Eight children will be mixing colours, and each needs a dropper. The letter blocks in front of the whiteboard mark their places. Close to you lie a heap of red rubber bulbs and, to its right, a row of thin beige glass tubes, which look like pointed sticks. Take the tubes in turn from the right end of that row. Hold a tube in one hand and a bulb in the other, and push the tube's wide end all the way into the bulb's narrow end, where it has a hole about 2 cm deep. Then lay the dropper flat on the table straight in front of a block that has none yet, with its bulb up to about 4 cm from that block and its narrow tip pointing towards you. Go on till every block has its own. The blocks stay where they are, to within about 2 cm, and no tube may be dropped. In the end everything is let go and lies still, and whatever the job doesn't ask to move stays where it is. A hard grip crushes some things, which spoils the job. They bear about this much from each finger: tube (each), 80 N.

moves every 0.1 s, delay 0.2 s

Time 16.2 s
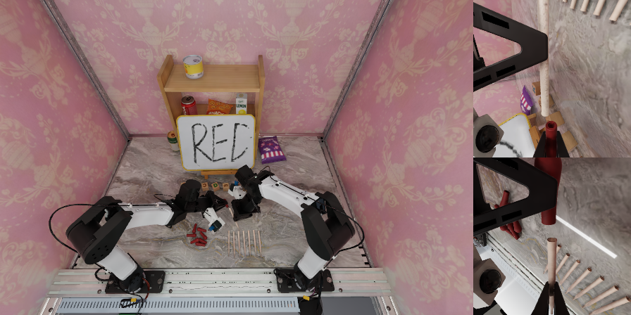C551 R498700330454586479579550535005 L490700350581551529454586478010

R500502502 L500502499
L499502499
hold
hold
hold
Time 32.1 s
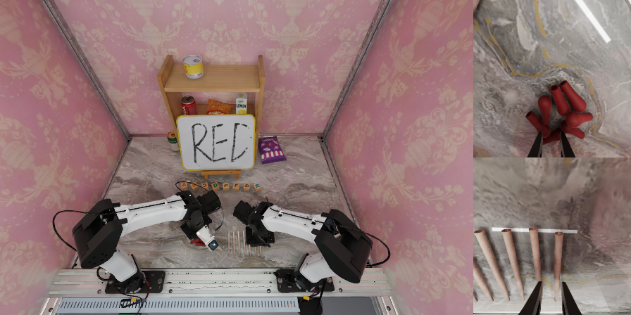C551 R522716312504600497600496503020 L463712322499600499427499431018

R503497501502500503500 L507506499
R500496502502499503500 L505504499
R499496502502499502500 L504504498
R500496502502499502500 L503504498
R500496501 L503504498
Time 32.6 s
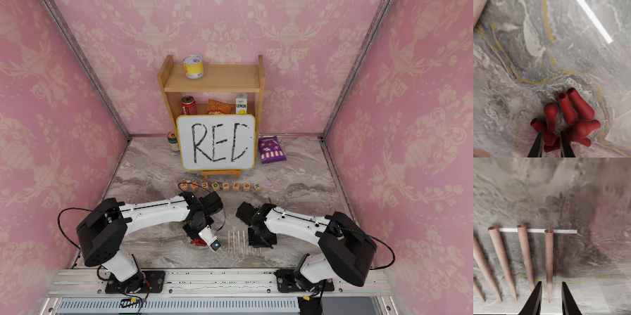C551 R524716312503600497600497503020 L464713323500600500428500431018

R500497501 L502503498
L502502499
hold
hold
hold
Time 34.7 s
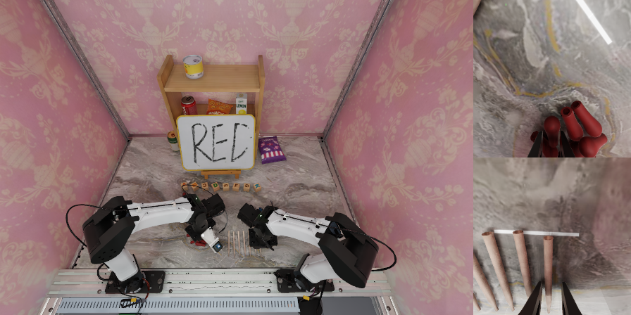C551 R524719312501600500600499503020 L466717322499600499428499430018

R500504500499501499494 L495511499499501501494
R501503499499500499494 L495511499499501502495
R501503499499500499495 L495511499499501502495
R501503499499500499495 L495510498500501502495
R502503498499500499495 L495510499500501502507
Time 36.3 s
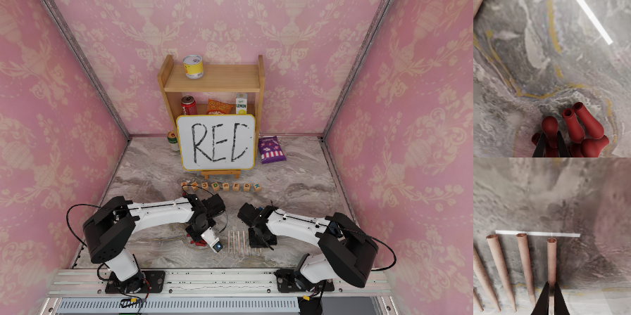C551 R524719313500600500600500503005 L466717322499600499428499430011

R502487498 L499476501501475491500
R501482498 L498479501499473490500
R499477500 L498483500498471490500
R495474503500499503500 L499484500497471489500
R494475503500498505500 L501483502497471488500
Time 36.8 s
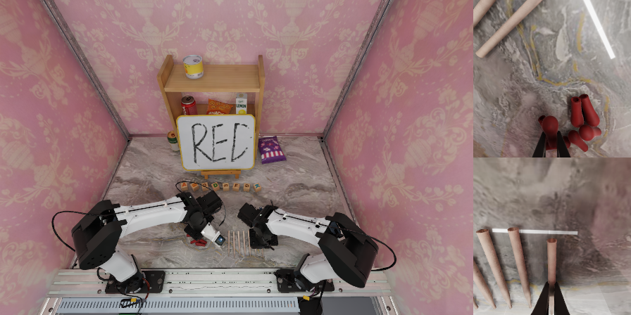C551 R525717312502600498600498503005 L466711323508600502451506413011

R494477502499496506500 L503483504497471487500
R493478500499495508500 L504484505497471487500
R491478501498494509500 L506485506496471487500
R489478501498493510500 L507486507496471486500
R487478502498493510500 L507486509496472486500
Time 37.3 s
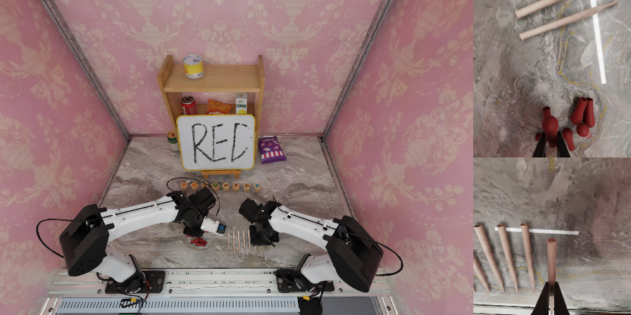C551 R525712313499600498600501505005 L467708325517598504479507402011

R486479502498492510500 L507487509496472485500
R485479502499493511500 L508487510495473485500
R484479503499493511500 L509487511495473485500
R484480503499493511500 L510487512495473484500
R482480504499493511500 L510488512495473484500
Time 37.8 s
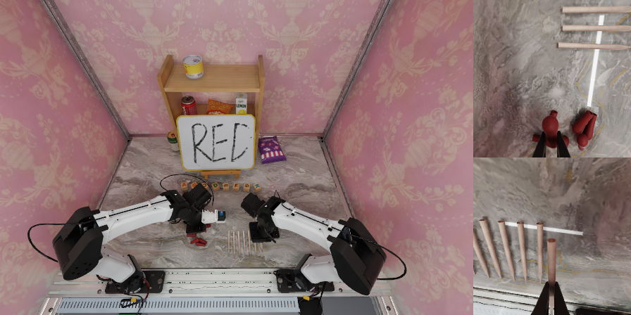C551 R523709314492600495599508511005 L469706328528596506512503401011

R482482504499493511500 L510488512495474484500
R482483504498493511500 L511487513494474483500
R482485505498493511500 L511487514494475483500
R481485505498493511500 L511487514494475483500
R480486505498492511500 L511486514494475482500
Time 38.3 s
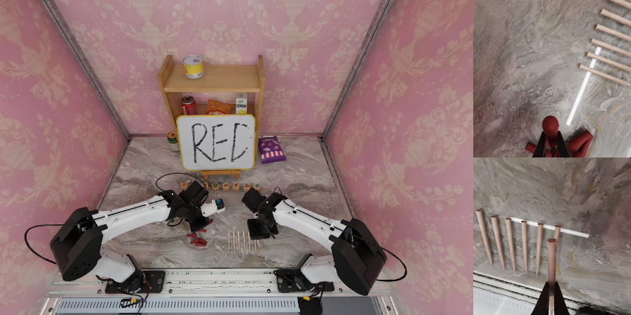C551 R519706316484599493597517517005 L471706331538592509542491409011

R479486506499492512500 L512485515494476482500
R478486507499493512500 L511485516493476482500
R478485507499493512500 L512484516493477482500
R477485508499493513500 L511485516493477482500
R477485508500493513500 L511486515492478482500
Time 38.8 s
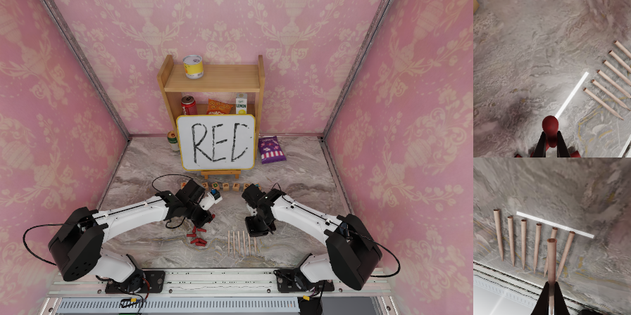C551 R516706318478597488595524522005 L474705335549586512563475426011

R478485508500493513500 L511486515492478482500
R478484508500493513500 L511486516492478482500
R477484510500493513500 L511487516491479482500
R477484510500493513500 L511487516491479482500
R478485509499492513500 L511488517490480481500
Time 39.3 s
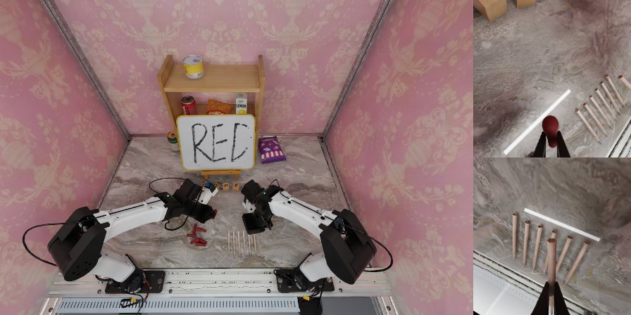C551 R512705320471595485591532527005 L477704339558580517574457449011

R478485509499492513500 L511489516490481482500
R479485509500492513500 L511490516489481482500
R479484509500493513500 L512489516489482482500
R479484509500493513500 L512489515489482481500
R478484510500493513500 L512489515489482481500
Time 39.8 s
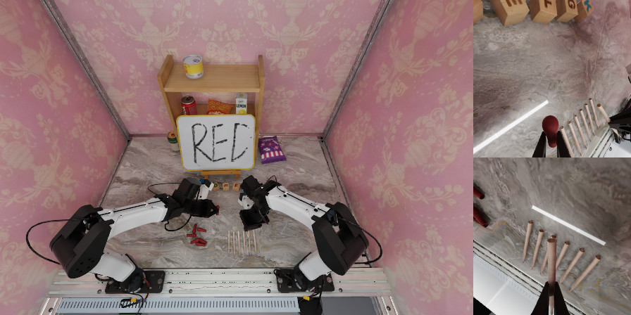C551 R508704323465591480586540532005 L481703343568571521574437477011

R478485512500494512500 L512489514489483481500
R477485513500496510500 L513488515489483481500
R478485513501497508500 L513487515489484481500
R480485512501498508500 L513487514489485481500
R483486508501498507500 L510487511493489485500
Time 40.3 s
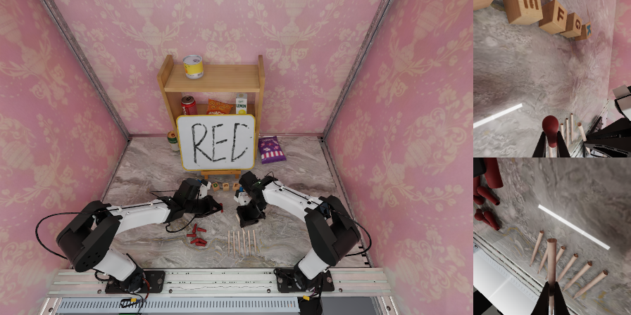C551 R504704327461589478583544534005 L485703346574563524565424501011

R485487506501498507500 L509488509493490486500
R485487506501498506500 L509488509493491486500
R486487506501498506500 L509489507494492488500
R486486506501498506500 L510491506496494490500
R487487504500498506500 L510490505498496491500
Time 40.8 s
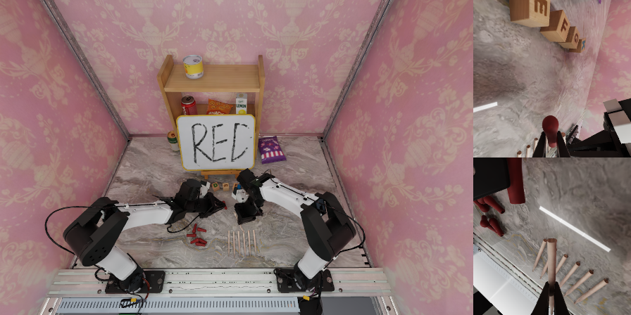C551 R502703329460589478582545534005 L488703348578556527552417520011

R488487503500498506500 L510491504500497493500
R489487502500498506500 L508491503501498494500
R489487501500498506500 L506490502502499496500
R489487501500498506500 L503490504503499496500
R489487501500498506500 L502491504503499497500
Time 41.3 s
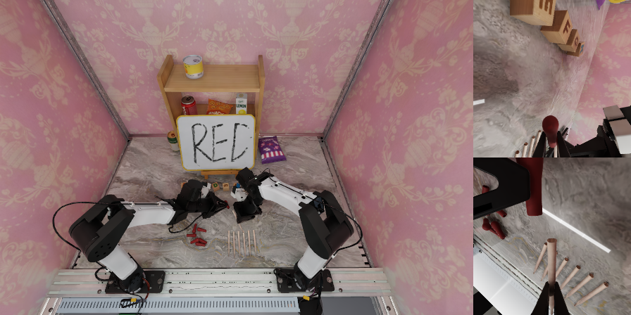C551 R501703330460589479582545535005 L490703349580554527548416525011

R491489500500498505500 L502491503503499497500
R495493498500498503500 L502492503503500497500
R498497497 L501493503503500498500
R500498499 L501494502
L500496501
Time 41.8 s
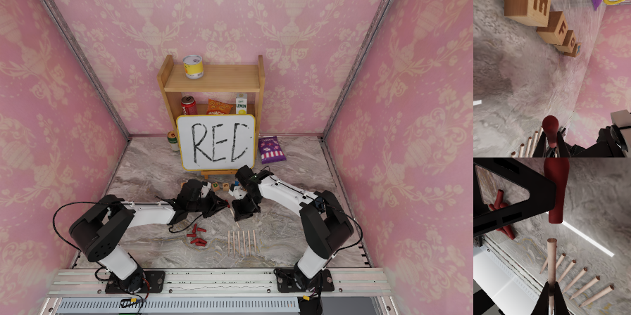C551 R499701331456587478580549536005 L490702349581552528546415524011

L500497500
L500497500
L499498500
L499498500
L499498500
L500497500
L500498501
hold
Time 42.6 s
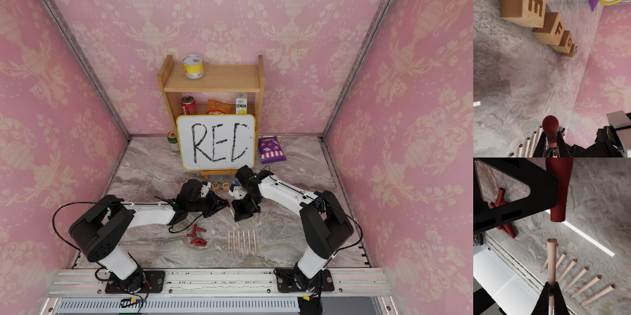C551 R499700330456587478579549536005 L491701349581551528546414523011

hold
hold
R501501503500500500490 L500500500500500500490
R501502506499499500495
R501502507498498499496 L500500500500500500491
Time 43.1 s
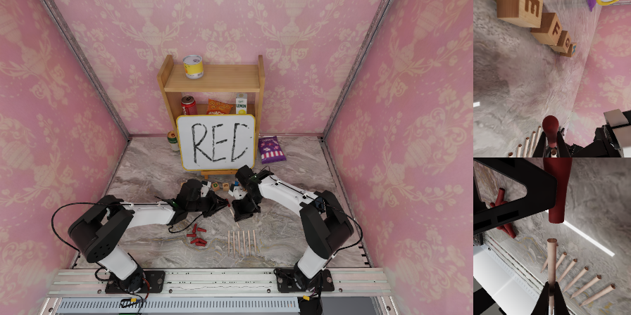C551 R499700330456587478579549536005 L491701349581551529546414523010

R501504505498498499496 L500500500500500500491
R502507501497499498496 L500500500500500500492
R503508497496499498496
R503508497496500498496
R502508498497500498496
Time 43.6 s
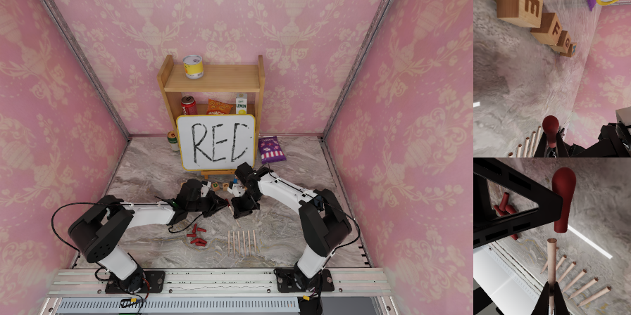C551 R498699332456587478578549539005 L491701349581551529546414523009

R502508499497500499496
R502506499
R501504499
R500502498
R500501498
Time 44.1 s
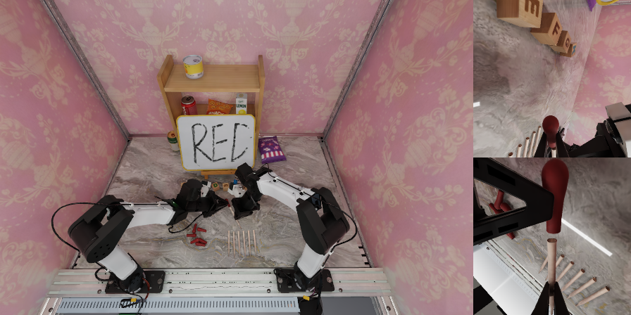C551 R499701332457587476579549538005 L491701349581551529546414523009

hold
hold
hold
hold
hold
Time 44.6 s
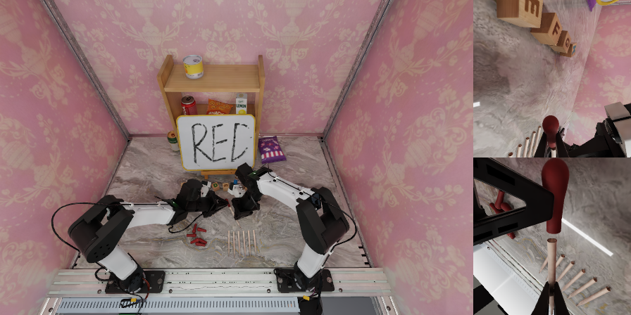C551 R499701332457587475579549537005 L491701349581551529546414523009

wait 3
R500500500499502499496
R500500501498503499496
R499499502498503499496
R498499503499503499496
R498498504
R497496505
R496496506
R495495507
R495495508
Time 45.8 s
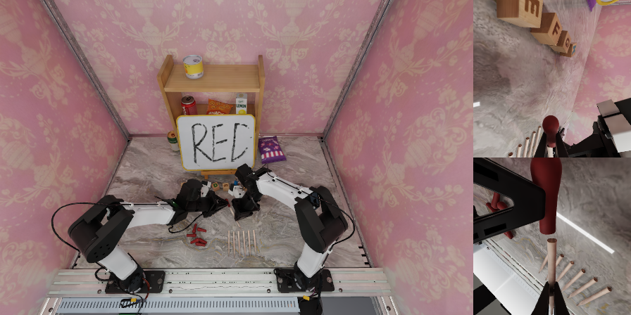C551 R499702332458587474580549535005 L491701349581551529546414523009

R494494509
R494493509
R494493509
R494493509501503500496
R494494509
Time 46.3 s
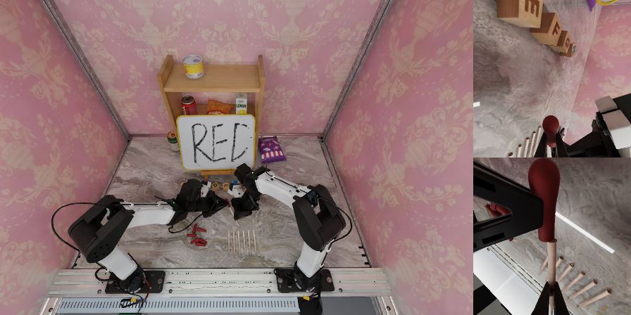C551 R498702333458587474580549535005 L491701349581551529546414523009

R495494508
R496494507
R496494506
R496494506
R496494506
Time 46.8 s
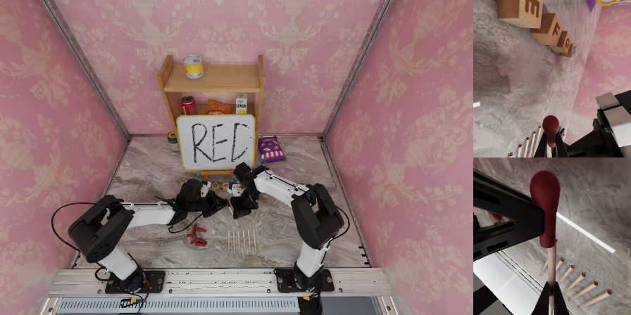C551 R498702334458587474580549534005 L490701350581551529546414523009

R496495506
R496496506
R497497506
R498498505
R498499504
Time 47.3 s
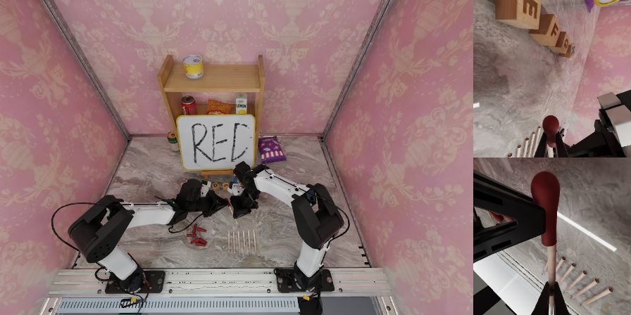C551 R498701334458587474581549532005 L491700350581550529545414522009

R498499504 L500502499
R498499504 L500502499
R499500504
R499500504 L500502499
R499500503 L500502498
R499500502 L500502498
R499500502 L500502498
R499500502 L500502498
R499500502 L500502498
R499500502 L500502498
L500502498
L500502498
L501502498
L500502498
L500502498
L500502498
R500496501 L500502498
R500492500500501500496 L500502498
R500492500 L500502498
R500493500 L500502498
R500493500 L500502498
R500493499 L500501498
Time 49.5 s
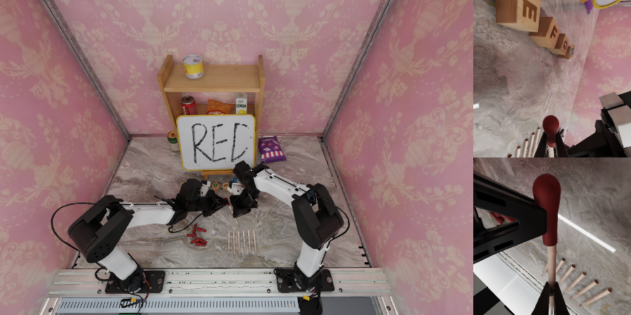C551 R497701334458587475581548533005 L490700350581550530545414522009

R499494500 L501501498
R499496501
R499496501
R500497500
R500497498
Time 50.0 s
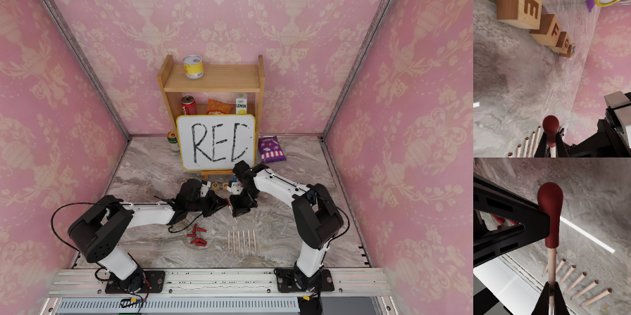C551 R497700335458588476581548533005 L491700349582550528545414523009

R501497498
R501497497 L499501502
R501497497 L499501502
R501497497 L499501502
R501498497 L499501502
R501498497 L499501502
R501498497 L498501502
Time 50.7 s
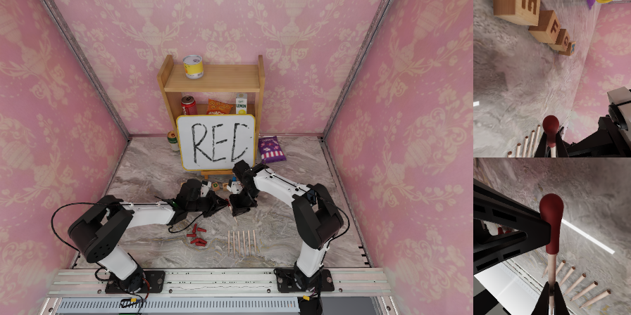C551 R497700335458588476581548533005 L491700349582550528545414523009

R501498497 L498501503
R500499497 L498501503
R500499498 L498501503
R501499498 L498501503
R500499498 L498501502
R500499497 L499501502
R500499498
R500499498
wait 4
R498500503500499501496
R497501506500498501496
R496502508500497501496
R496504509500496501496 L499502499
R495506510500495501496 L499503498
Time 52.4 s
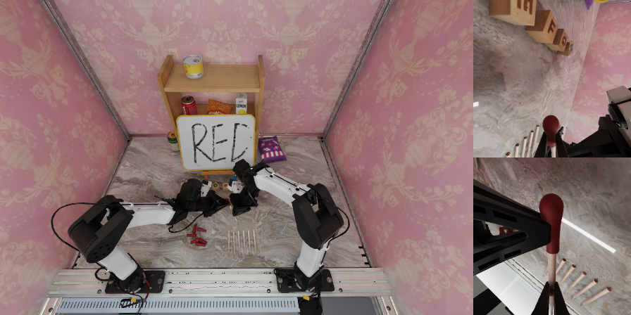C551 R497699336458587475582548532005 L491700350582550529545413522009

R495506510501495501496 L499503497
R495506510501495501496 L500502496
R496506509502496501496 L501502495
R496505508502497501496 L502501495
R496505508503498502496 L502501495
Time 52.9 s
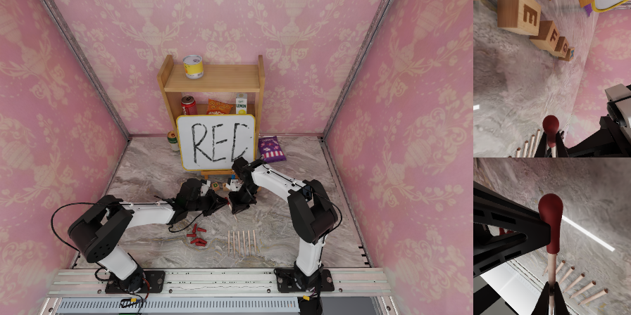C551 R496700338459587472581549534005 L490700351580551531546414523009

R496505508503498502496 L502501495
R496505508503499502496 L502501495
R496505508503499502496 L501501496
R496505508503499501496 L501500496
R496504508503499501496 L502500496
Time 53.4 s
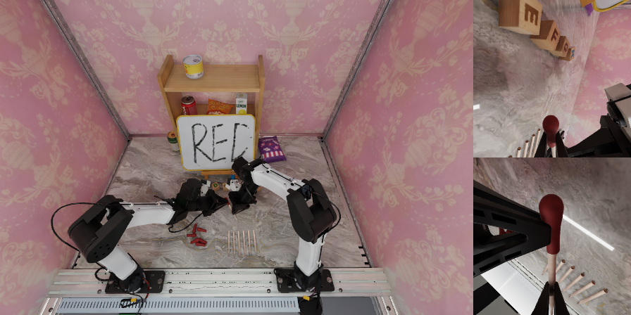C551 R496700337459587471580549534005 L490700351580551531546414523009

R497502507503500501496 L502499498
R498501506 L502498499
R499500504 L502498499
R500500502 L501498500
L501498500
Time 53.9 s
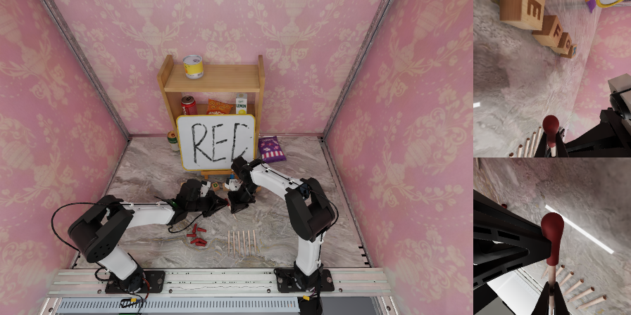C551 R495701339458586472579550536005 L490701350581551529546414523009

L501498500
L501498500
hold
L501498500
hold
L501498500501500500515
L501498500501500500515
L501499500501500500512
R505502492497500497496 L499497506502498499500
R508504488495500496496 L497497509503497500500
R508504489495500496496 L497497509503497500500
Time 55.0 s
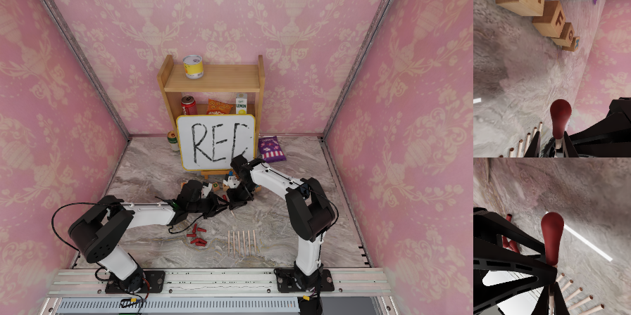C551 R493700342456587477578550538005 L491701347582552525546415523023

R507504489495499497496 L491492506503497500500
R507503490496499497496 L484488502503497500500
R506503490496500497496 L471483497505500503500
R506503491496500497496 L461479493507504506500
R504503493497500498496 L470481495507505505500
R503502495 L473484491510510508500
R501502498 L471492486511513512500
